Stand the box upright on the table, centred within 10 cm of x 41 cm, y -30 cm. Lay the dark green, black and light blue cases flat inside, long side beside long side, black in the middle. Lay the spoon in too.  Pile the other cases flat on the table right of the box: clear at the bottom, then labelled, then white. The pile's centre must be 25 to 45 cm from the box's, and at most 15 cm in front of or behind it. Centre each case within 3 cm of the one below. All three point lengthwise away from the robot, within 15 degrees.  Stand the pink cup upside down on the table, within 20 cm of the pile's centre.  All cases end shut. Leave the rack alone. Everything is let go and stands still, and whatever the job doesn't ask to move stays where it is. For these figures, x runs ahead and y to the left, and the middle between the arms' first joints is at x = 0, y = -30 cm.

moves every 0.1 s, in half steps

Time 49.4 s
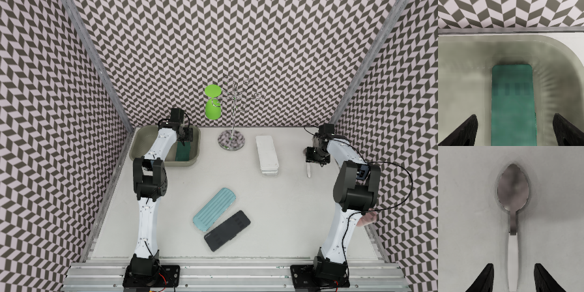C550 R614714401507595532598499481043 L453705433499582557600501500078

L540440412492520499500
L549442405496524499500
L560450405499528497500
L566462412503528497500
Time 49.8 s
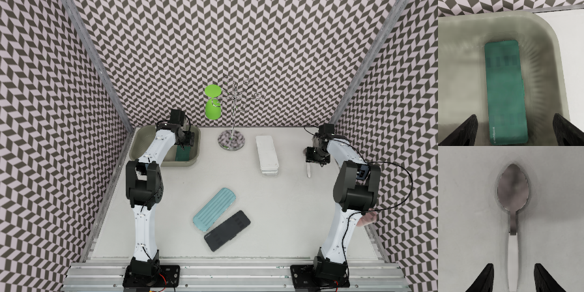C550 R614714401507595532598499481043 L458699419503584553600501492078

L562474415503528497500
L560480416503528497515
L558478420506528496515
L558478420506528496508
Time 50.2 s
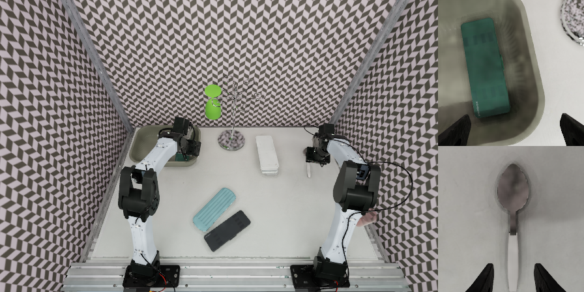C550 R614714401507595532598499481043 L465699406509585551598501481092

L559482418507528494500
L561484419507528494500
L558490415506528496500
L558492415506528496500
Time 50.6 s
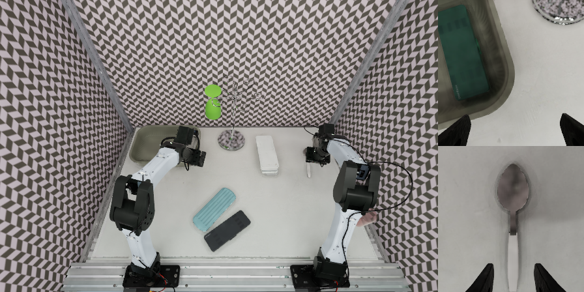C550 R614714401507595532598499481043 L472699393515585550595501470092

L558494415506528496500
L555496417506528496500
L555498417504528495500
L554502414504528495500
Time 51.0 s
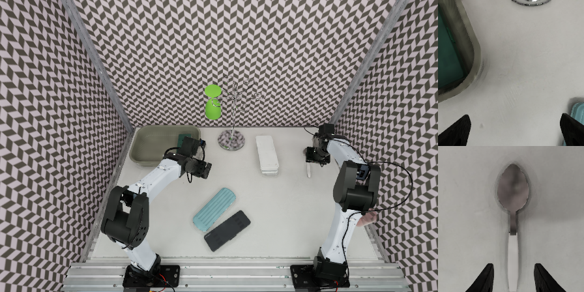C550 R614714401507595532598499481043 L480700380521585549591501459092

L552504413504526495500
L553506411504526495500
L551506411502526494500
L550506414502526494500
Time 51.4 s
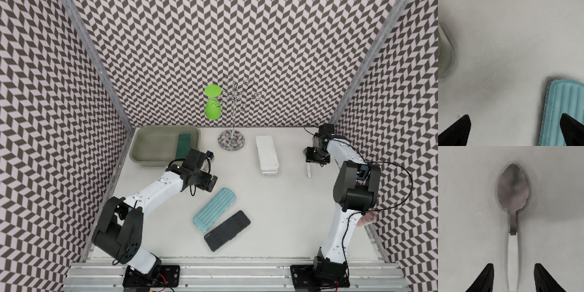C550 R614714401507595532598499481043 L487702367527584547586501449092

L548508414502524494500
L549510412502524494500
L547512409501524496500
L544512412501522496500
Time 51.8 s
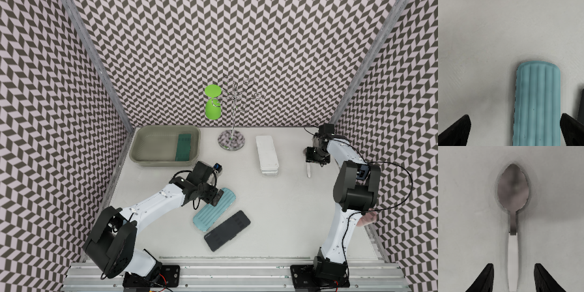C550 R614714401507595532598499481043 L495704354533584543578501438092

L541514413501520496500
L538514416501518496500
L536518415501518498500
L536518417501518498500
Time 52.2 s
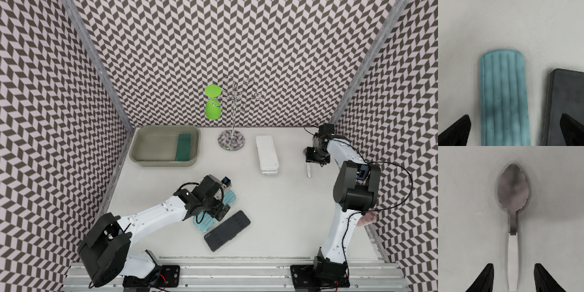C550 R614714401507595532598499481043 L502706341539584538570500428092

L535520419501516498500
L531522424501514496500
L524520434501512496500
L517518447501508496500
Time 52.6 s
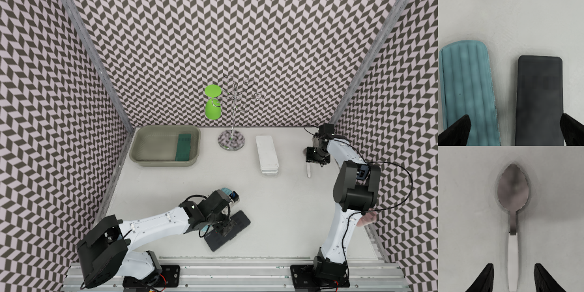C550 R614714401507595532598499481043 L508710329542584534562500422092

L515514458501506496500
L512512466503506497500
L508510471
L502514475501504498500
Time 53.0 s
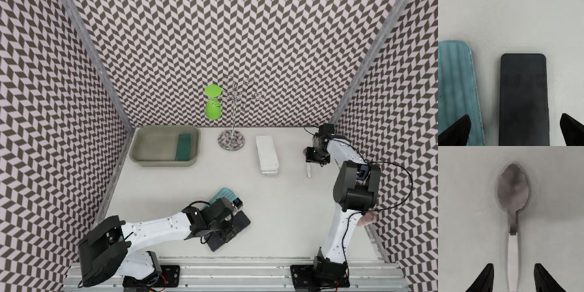C550 R614714401507595532598499481043 L511711324545583533560500420092

L498518478
L497522481
L497522480
L499524482499504502500
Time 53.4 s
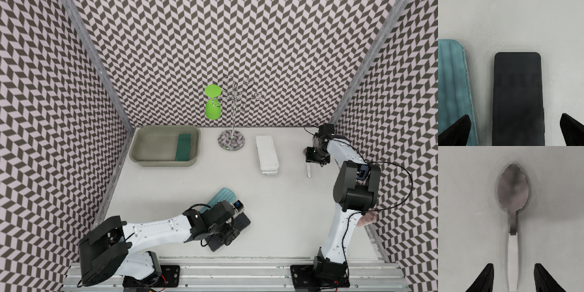C550 R614714401507595532598499481043 L512712323546583533559499419092

L496524483
L493522486
L493518486
L492516488
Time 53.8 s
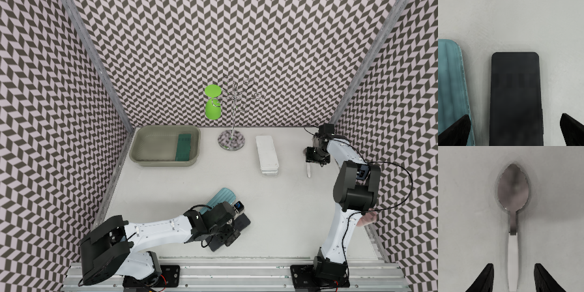C550 R614714401507595532598499481043 L513713322546583533559499419092

L490516487
L490516487
L490518487
L490516487
L490516487
L490518487
L490518487
L490518487
L490518487
L490518487
L491514490
L495506496
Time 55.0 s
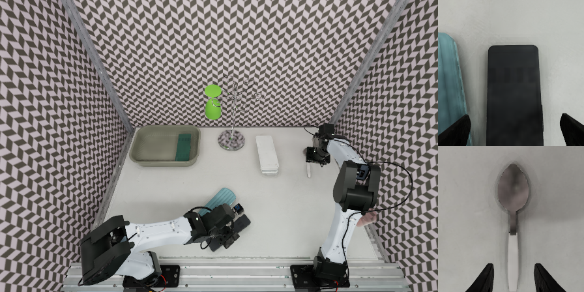C550 R614714401507595532598499481043 L512715321545584532558500418092

hold
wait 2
L499522502501498498500
L501544503
L499552502
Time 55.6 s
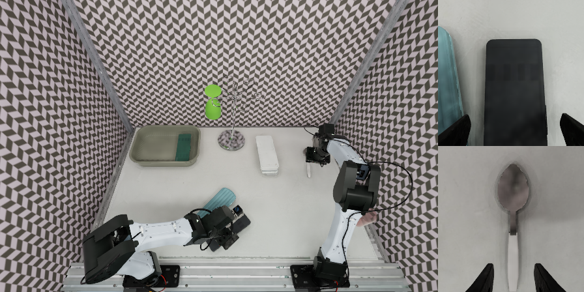C550 R614714401507595532598499481043 L511720321544584531558500419092

L505542504
L510520508504498495500
L513508510505498493500
L510504506504498495460
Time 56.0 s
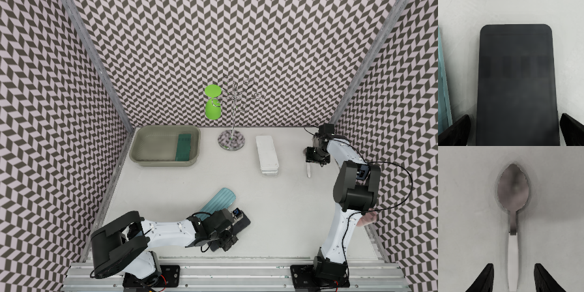C550 R614714401507595532598499481043 L511724321544584532559500419083

L507502503501498496460
L504500501501500498460
L502500501501500498460
L502500501501500498460
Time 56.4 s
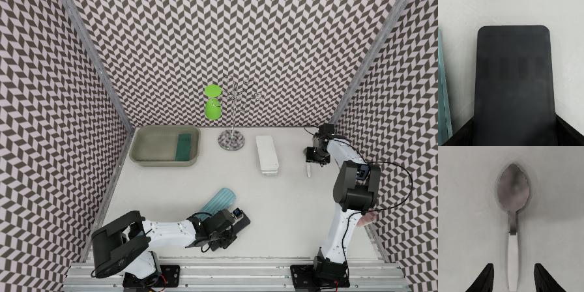C550 R614714401507595532598499481043 L512724321545583532559500419072

L502500501500500500460
L502490501
L502480501
L501436503
L500392504
L490378524501494496490
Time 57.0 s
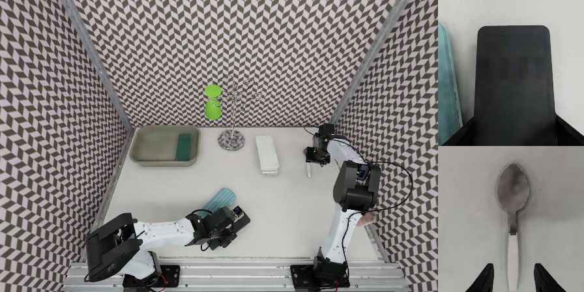C550 R614714401507595532598499481043 L512717321544584532559500419072

L477390540501490496490
L453434552499486502490
L441462556495486507490
L445464557496488505490
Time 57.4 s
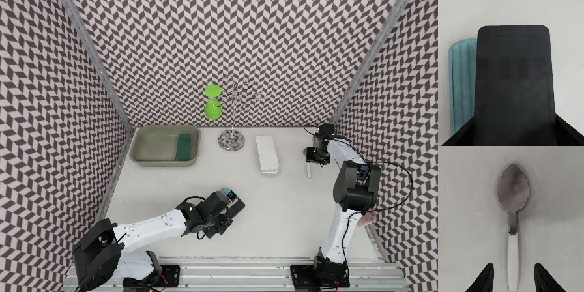C550 R614714401507595532598499481043 L505708331539584538568501426072

L454456561498490499490
L461450564502492494490
L461452564503492493490
L460456566502492494490
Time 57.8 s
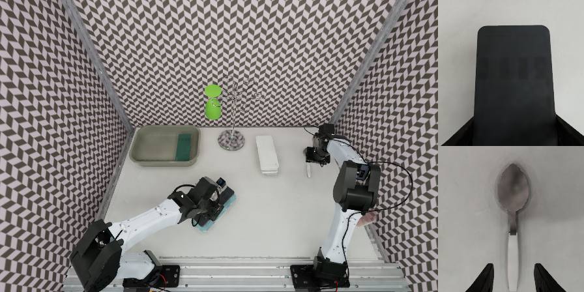C550 R614714401507595532598499481043 L495705342534584541575501434072

L462458569502492494490
L465462570502492494490
L463470569500492496490
L462474569500492496490
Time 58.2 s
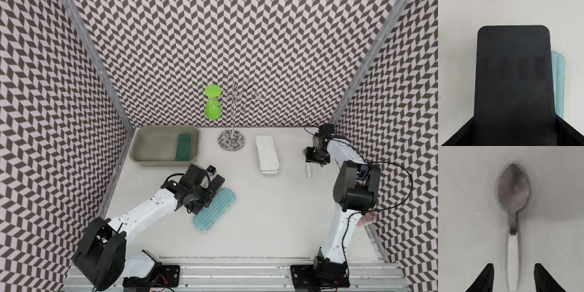C550 R614714401507595532598499481043 L487702354530584545582501442072

L463472571502492494490
L463470571502492494490
L464470574502492494490
L463470576502492494490
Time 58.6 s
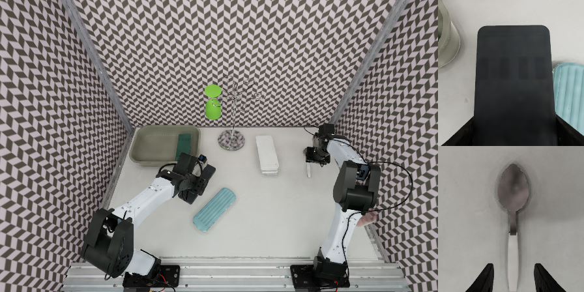C550 R614714401507595532598499481043 L478701365526585547587501451072

L461472575504492495490
L459474574504490495490
L460474572502490494490
L460474577502490494490
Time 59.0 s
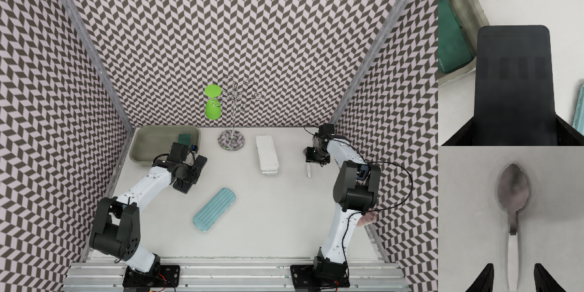C550 R614714401507595532598499481043 L471700376521585549591501458072

L460474577502490494490
L459476574504490495490
L457478573504490495490
L457478575502488494490
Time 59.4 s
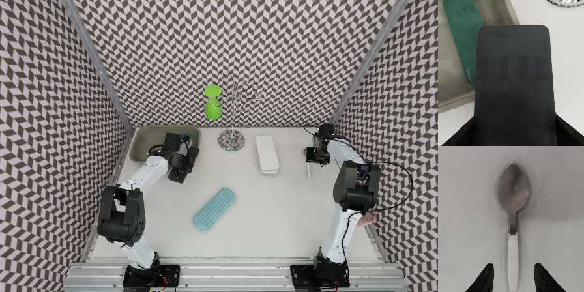C550 R614714401507595532598499481043 L463699388517584551594501467072

L456478577502488494490
L456478577502488494490
L455480575501486496490
L454482572501486496490
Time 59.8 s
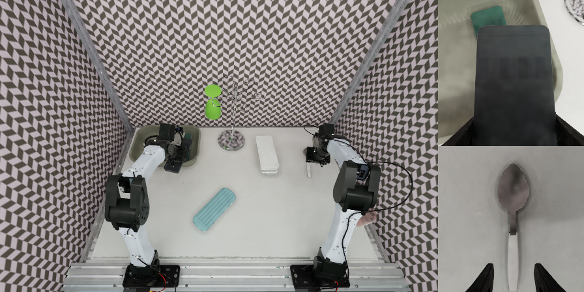C550 R614714401507595532598499481043 L454699402512584553597501476072

L451484573501484496490
L447486573501482496490
L445486573501482496490
L445488573501482496490
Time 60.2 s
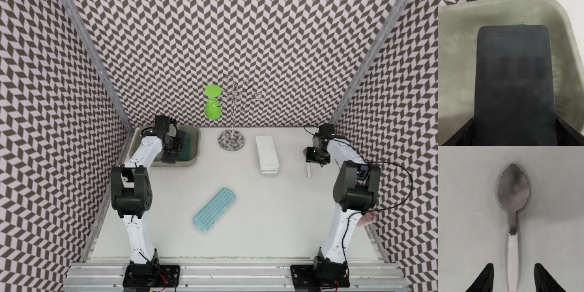C550 R614714401507595532598499481043 L447699413509583554599500484072

L447492567501482498490
L450494560499482497490
L461494544498486499490
L467496534498488499490
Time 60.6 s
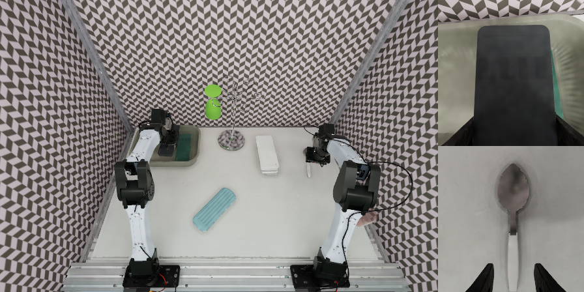C550 R614714401507595532598499481043 L439699424504583555600500493072

L472496527499490497490
L475494524499492497490
L477494519501492498490
L479496515501494498490
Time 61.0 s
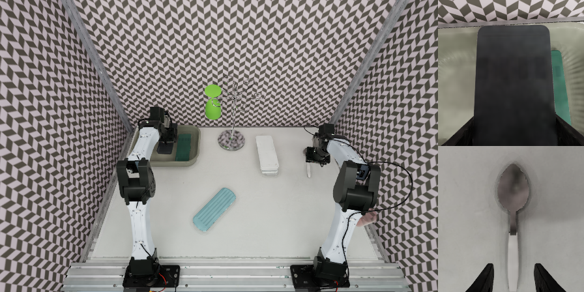C550 R614714401507595532598499481043 L436700427502584555600500497072

L481498514
L482496519501496498490
L484496517
L487498512
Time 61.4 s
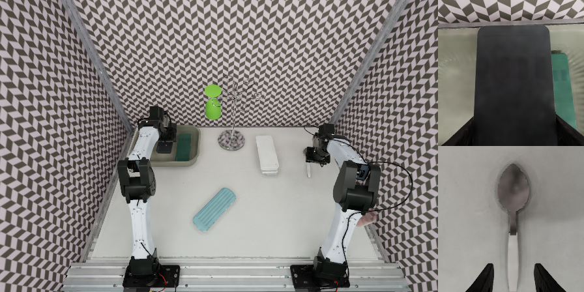C550 R614714401507595532598499481043 L435702429501584554600500498072

L489502506
L491500505
L491498505
L491498505
L491500505
L491498505
L491498505
L491498505
L491498505
L491498505
L491498505
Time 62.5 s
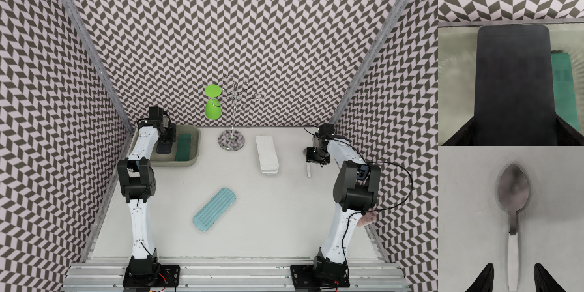C550 R614714401507595532598499481043 L434702429501584554600500499072

L496498505
L500494504
L504490506
L504490506
L504490506
L503500503
L503510503
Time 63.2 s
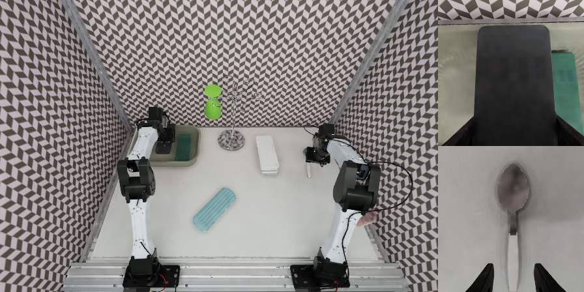C550 R614714401507595532598499481043 L433703430501584554600500499072

L503540503
L503570499
L503582499
L502568505
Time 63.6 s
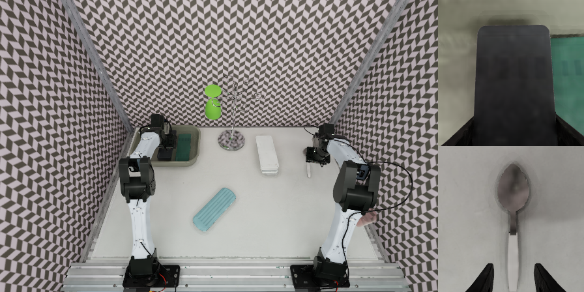C550 R614714401507595532598499481043 L433715428501586552600499499072

L501552513508500501490
L501540513508500501490
L502536512508500501490
L501530507
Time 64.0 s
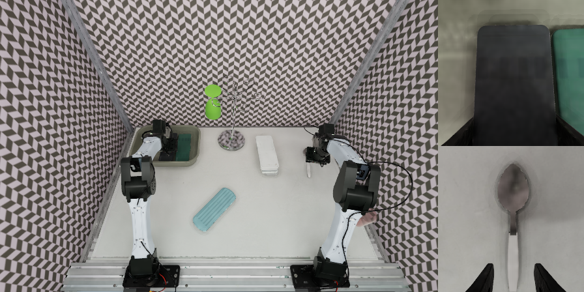C550 R614714401507595532598499481043 L433721429501584554600500499072

L502526505
L503516503503500499514
L502512501500500500506
L503510499500500500505
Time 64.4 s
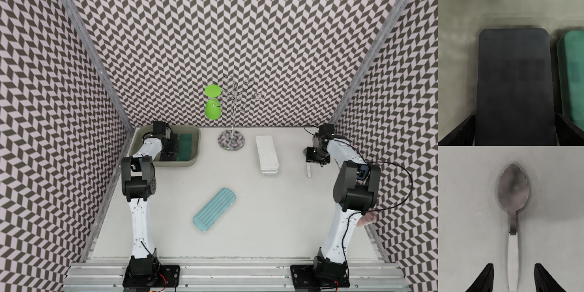C550 R614714401507595532598499481043 L433722430500583556600500500081

L504512495
L504512495
L505514493
L504514491
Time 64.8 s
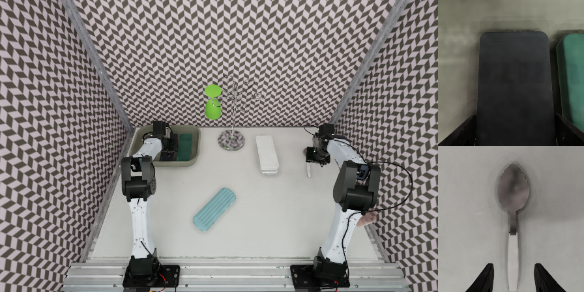C550 R614714401507595532598499481043 L433722431500583556600500500078

L504510491
L504506491
L504464491
L504422491
L515400478498504499500
L528394464500508500500
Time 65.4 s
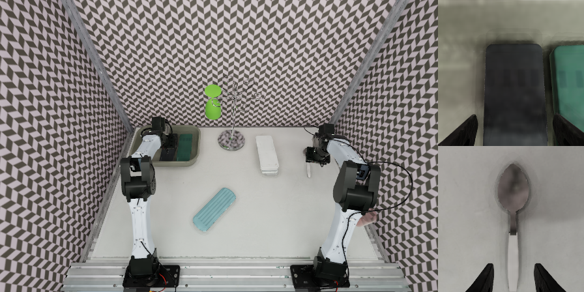C550 R614714401507595532598499481043 L433717431500583556600500500078

L543412435498514499500
L553426422498518499500
L567442415498520499500
L574454418501524498500
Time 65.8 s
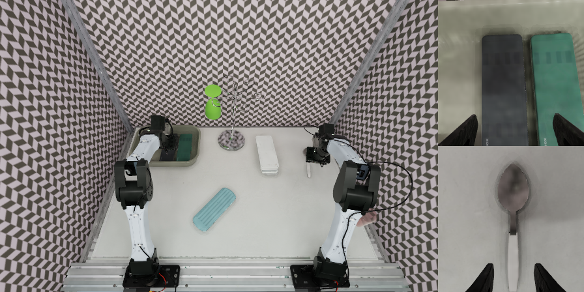C550 R614714401507595532598499481043 L438706420503584555600500495078

L574460418503526499500
L571458425505526498500
L570456429510526497515
L571456430510526497515
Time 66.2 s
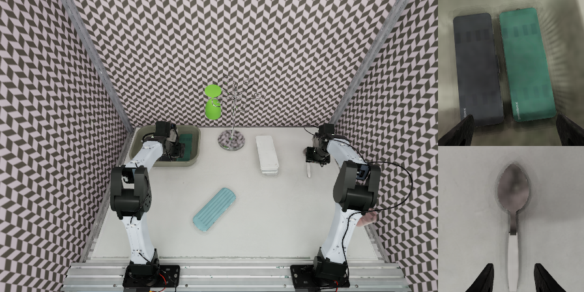C550 R614714401507595532598499481043 L447704408508584553599499486088

L570460427510526497508
L570462427510526497500
L570466427510526496500
L569470426510526497500
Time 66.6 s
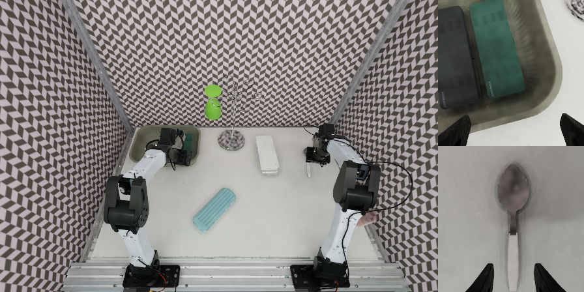C550 R614714401507595532598499481043 L456702398513583553597499477092

L569472424508526497500
L569474424508526497500
L568476422508524497500
L566480421508524497500
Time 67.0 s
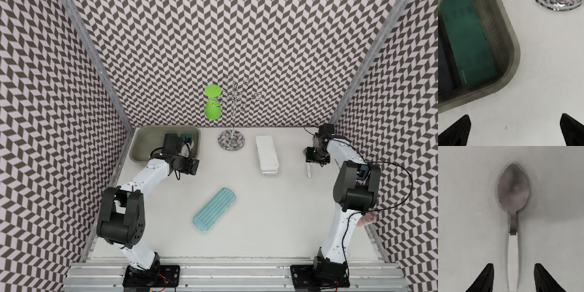C550 R614714401507595532598499481043 L467700385520582553594499465092

L566482421508524497500
L564484422506524496500
L562488421506522496500
L560490421506522496500
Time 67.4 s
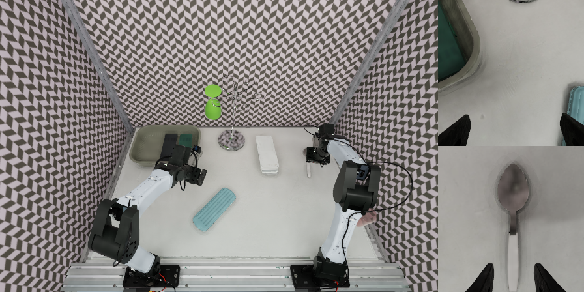C550 R614714401507595532598499481043 L476700374527581552589499454092

L558494420506522496500
L557496422506520496500
L555500423506518496500
L555502423505518498500
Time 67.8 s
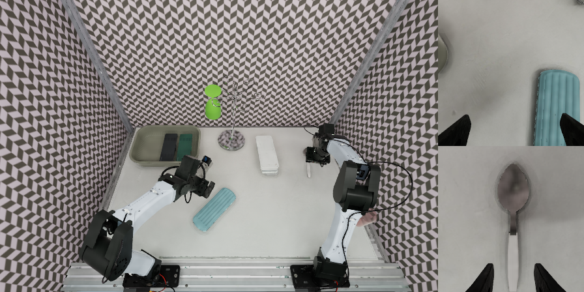C550 R614714401507595532598499481043 L487700361535580549582499443092

L551510426505516498500
L548516429505514498500
L543522435505512498500
L527512455505508498500
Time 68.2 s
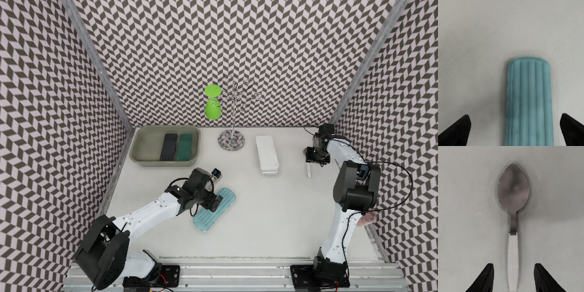C550 R614714401507595532598499481043 L495705350539580545576499436092

L519514469506504496500
L513516477508502497500
L512524477508504497500
L513522477506504496500
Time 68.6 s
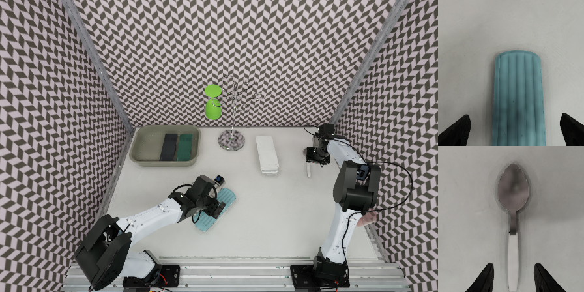C550 R614714401507595532598499481043 L497709346540580545575499434092

L510512487506502496500
L507510492505502498500
L502512494
L499522493
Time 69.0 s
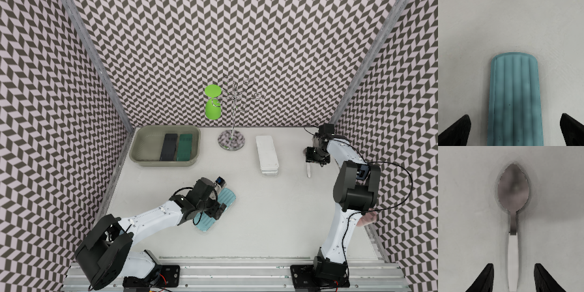C550 R614714401507595532598499481043 L499710346542578546575499434092

L497528490
L497528490
L497524490
L499516491
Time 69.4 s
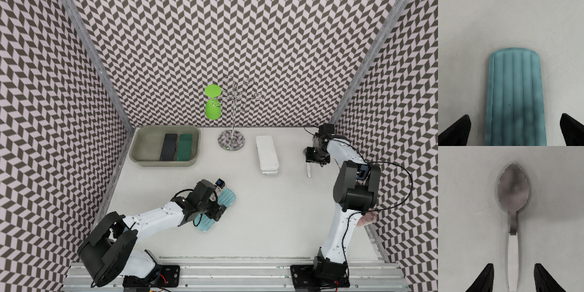C550 R614714401507595532598499481043 L499713346542578546575499434092

L499510491
L499508491
L498508488
L496508488
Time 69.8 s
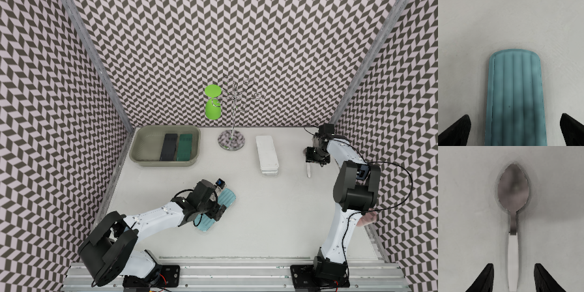C550 R614714401507595532598499481043 L499713346542578547575499434092

L496510488
L496510488
L496510488
L496510488
L496510488
L496508490
L498502495
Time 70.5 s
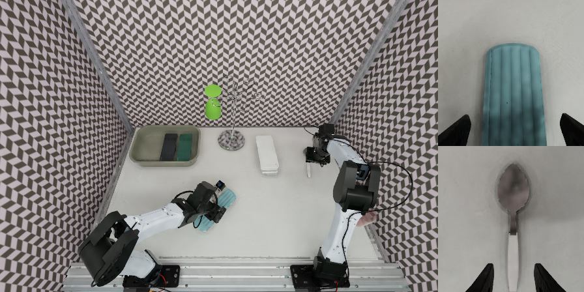C550 R614714401507595532598499481043 L498715345542579546574500433092

hold
L500496500
L500496500
L500496500
L500496500
L500496500
L500496500
L500496500
L500496500
L497520501
L497544503
L499552504
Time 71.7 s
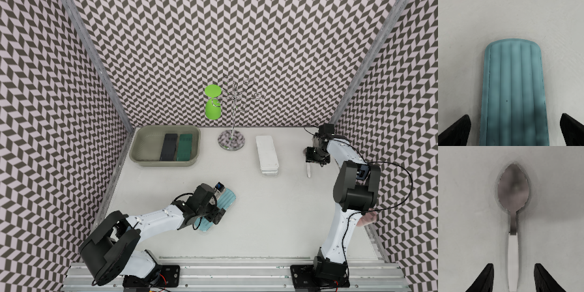C550 R614714401507595532598499482043 L498718344542579546574500433092

L501550507
L507530509
L507518509
L505512509503500497460
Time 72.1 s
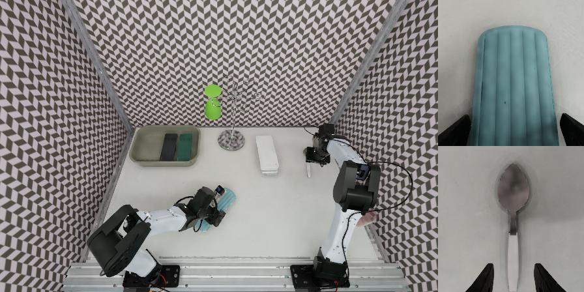C550 R614714401507595532598499482043 L498723345542578546574500433086

L502510505501500498460
L501510503498500499460
L501512503497500501460
L501510503497500501460
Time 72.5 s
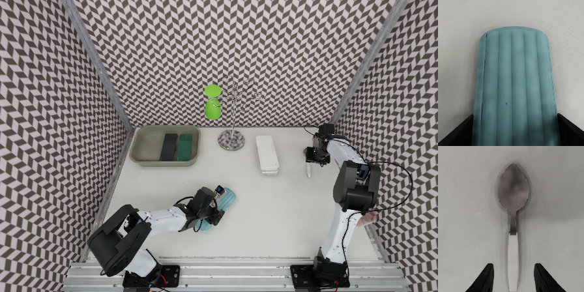C550 R614714401507595532598499482043 L498723345542578547574500433080

L501488503
L499464504
L484426519497496501490
L471392536500492500490
L451384562501488498490
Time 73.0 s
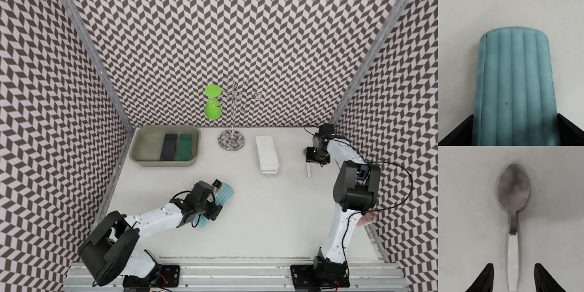C550 R614714401507595532598499482043 L495713349540577550578500437080

L433402570500486500490
L429444560492488503490
L433468548490492503490
L447474546493496501490
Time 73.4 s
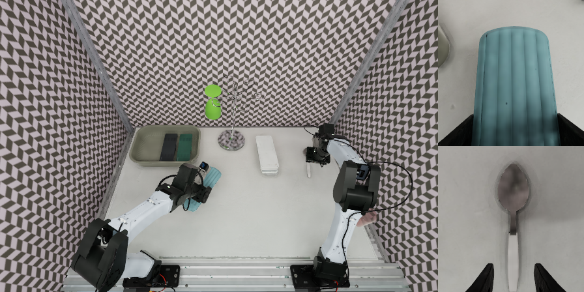C550 R614714401507595532598499482043 L482702360533577554585501447080

L451476551494496500490
L453476559496494499490
L451476562497494497490
L451478562499494497490
